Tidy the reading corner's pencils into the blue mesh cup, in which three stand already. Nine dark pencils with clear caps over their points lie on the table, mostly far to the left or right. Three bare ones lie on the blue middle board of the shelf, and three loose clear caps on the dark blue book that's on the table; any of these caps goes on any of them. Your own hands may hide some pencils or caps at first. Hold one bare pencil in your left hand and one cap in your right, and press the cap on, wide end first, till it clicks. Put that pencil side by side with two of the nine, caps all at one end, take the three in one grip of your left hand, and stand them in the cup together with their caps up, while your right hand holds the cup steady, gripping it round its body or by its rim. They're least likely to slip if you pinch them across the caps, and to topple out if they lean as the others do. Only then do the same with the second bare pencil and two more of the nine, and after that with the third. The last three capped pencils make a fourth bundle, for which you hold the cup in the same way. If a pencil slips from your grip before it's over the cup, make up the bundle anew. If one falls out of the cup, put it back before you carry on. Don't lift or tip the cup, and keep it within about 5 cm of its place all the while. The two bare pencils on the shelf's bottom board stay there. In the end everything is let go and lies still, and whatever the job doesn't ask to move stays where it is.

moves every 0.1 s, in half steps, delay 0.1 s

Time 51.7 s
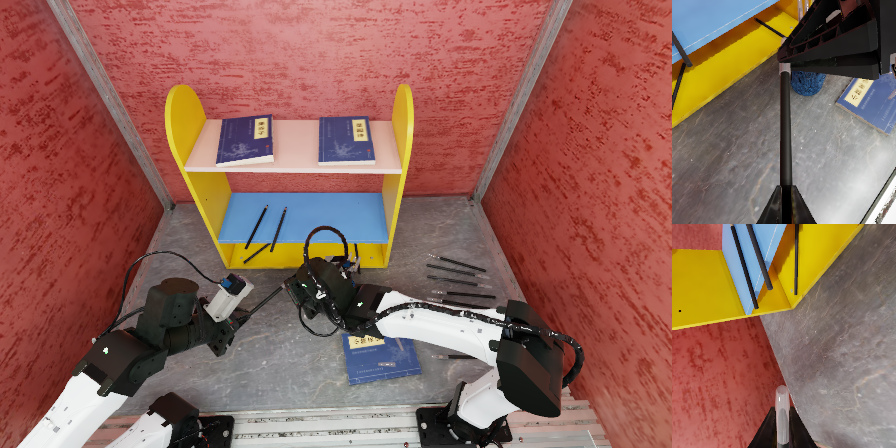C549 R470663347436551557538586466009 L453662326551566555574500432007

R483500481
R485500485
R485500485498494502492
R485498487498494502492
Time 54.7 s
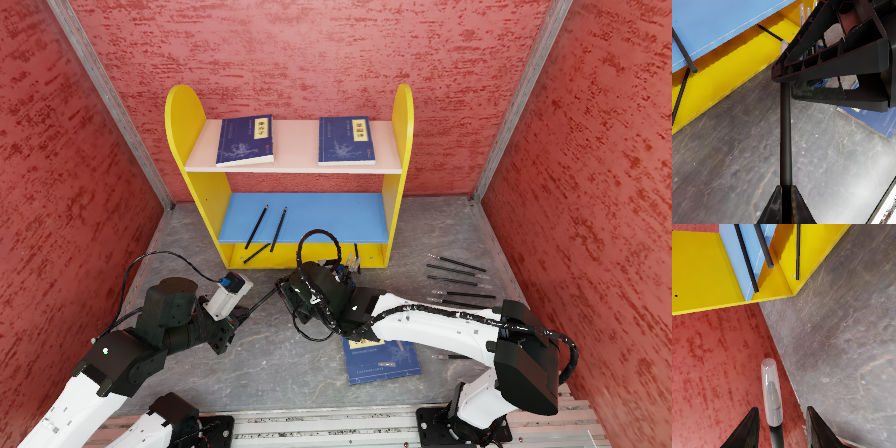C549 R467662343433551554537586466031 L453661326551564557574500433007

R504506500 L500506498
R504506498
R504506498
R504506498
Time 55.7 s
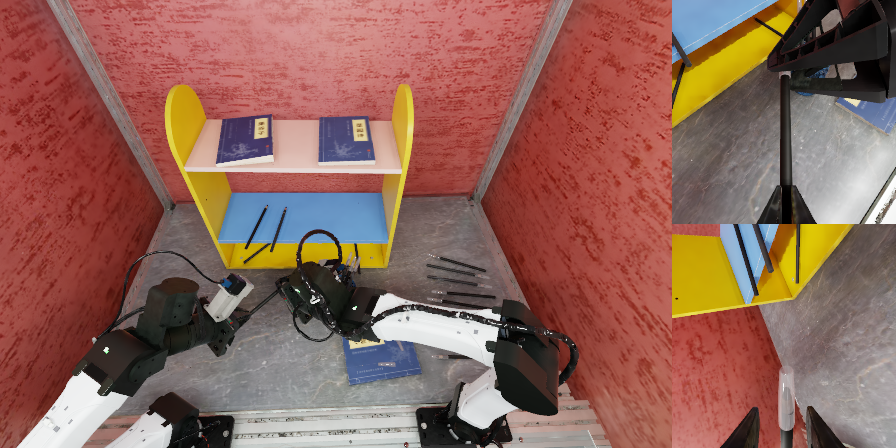C549 R467662343434551555538586466031 L453662326551566555574500432007

hold
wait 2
R506494492
R513490487
R527482487498502500500 L485498483502496500494
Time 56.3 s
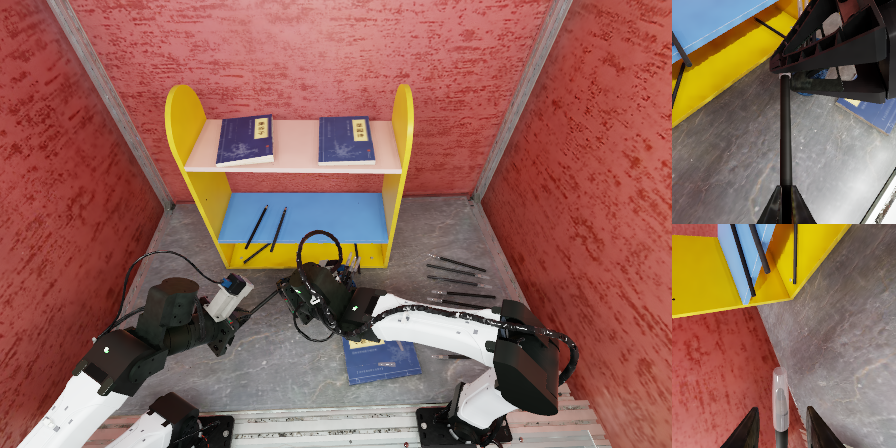C549 R468663343435552555539585466031 L453662326551566555574500432007

R539470488496504500500 L470498466502494500494
R560472499490510497500 L468514462500482500494
R580480510484518493500 L474538463498474502494
R575492512482518493500 L481554473492470504494
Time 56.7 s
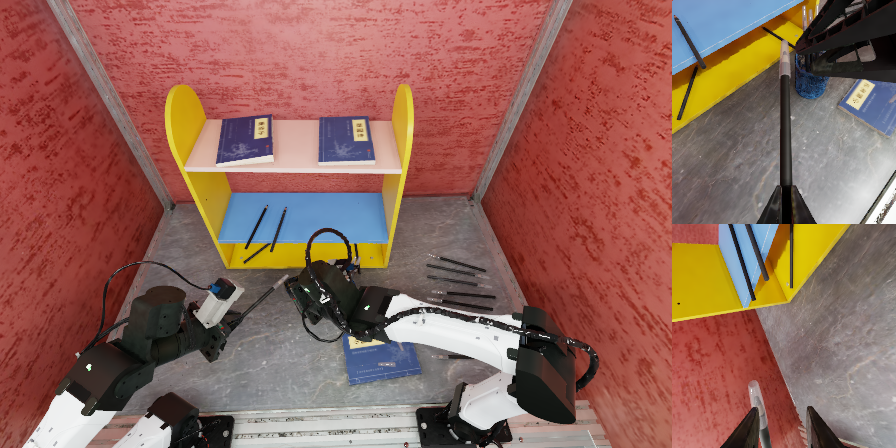C549 R474660343437554556539584463031 L451659322551561560576501435007

R576512510480518491500 L492574496490460505494
R574524510478518491500 L497578516494448504494
R571528512478518491500 L503574526500446500494
R573534512476518491500 L506570536504440498494
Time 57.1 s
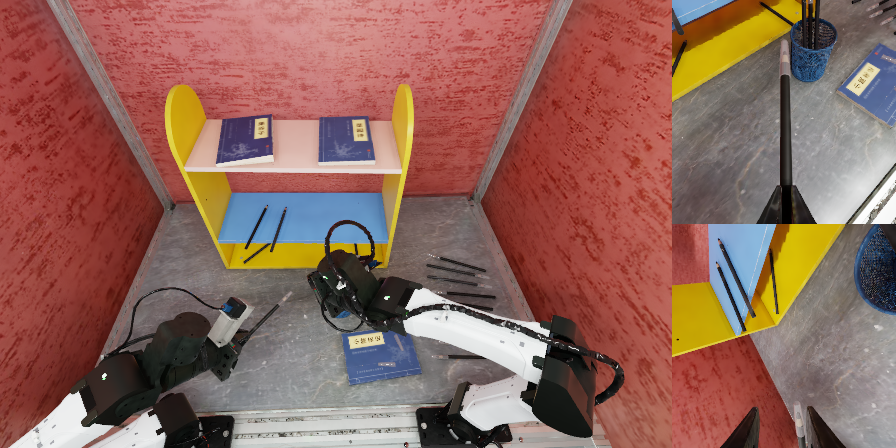C549 R487661347446561558539579453031 L454671317545567560580501439007

R574536510474518493500 L508562544510436495494
R570534508476516493500 L512556543512440493494
R570534508476518493500 L516558539512442491494
R570534508476518493500 L518554539515442489494
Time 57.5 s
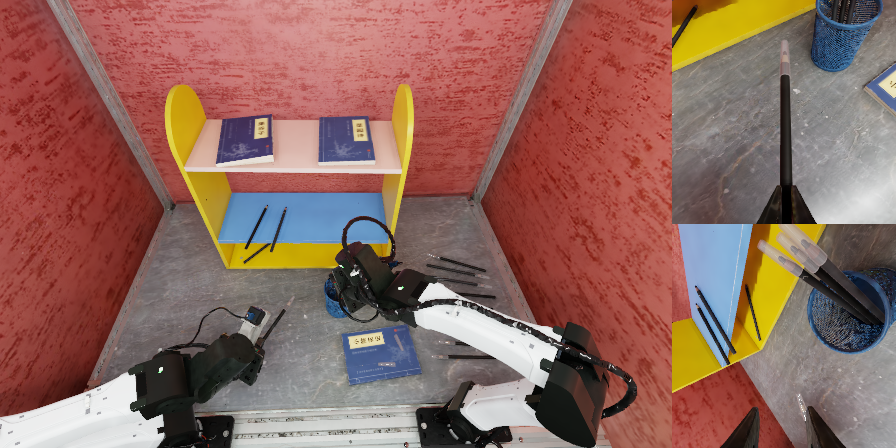C549 R499665351456569557538572442031 L458684320529569567590504457007

R568534507476516493500 L518552537515446489494
R572536508476518493500 L518554531515448489494
R574536508476518493500 L515554529517446489494
R566532505478516493500 L513546525517450489494
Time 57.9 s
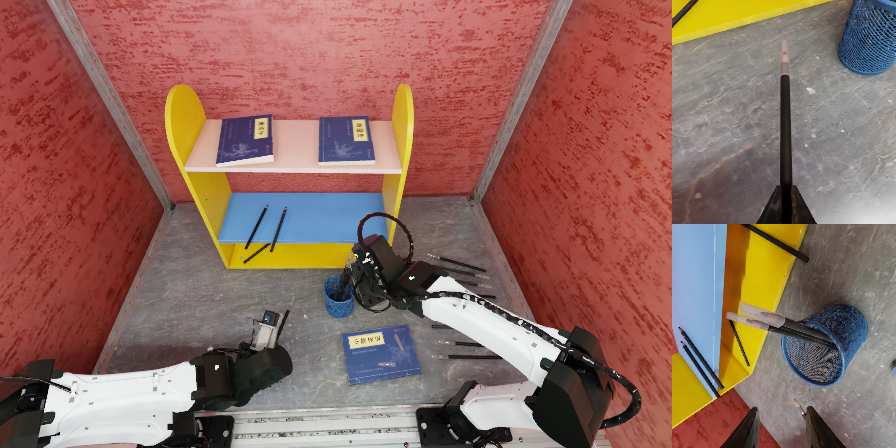C549 R511670355466576555534564431031 L463696324512569572597506477007

R568534505476516493500 L505536520517456489494
R570536506476514491500 L505520520519460487494
R566536505476512491500 L503512518519466489494
R566540507477512489500 L495502514516476495494
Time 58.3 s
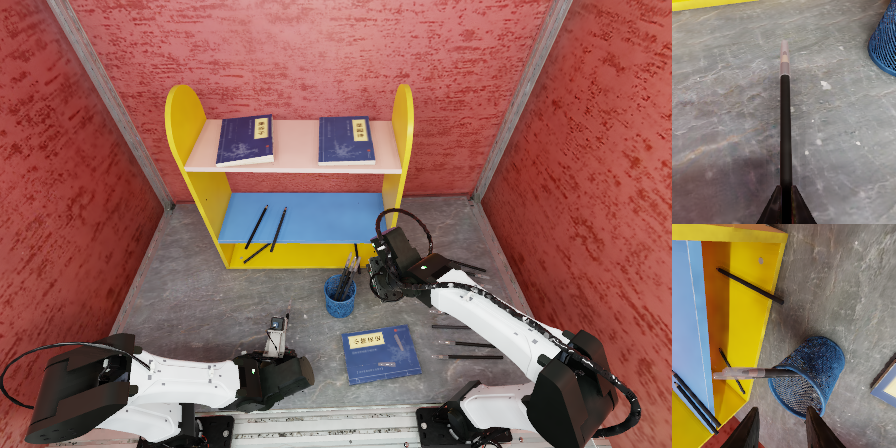C549 R523674358475582551527557422031 L466706326500567574600504496007

R566544507475512489500 L488492509514484499494
R562540507475512489500 L486484507512490501494
R564538509476514491500 L484486507512492505494
R564534511476514491500 L484486505512494507494
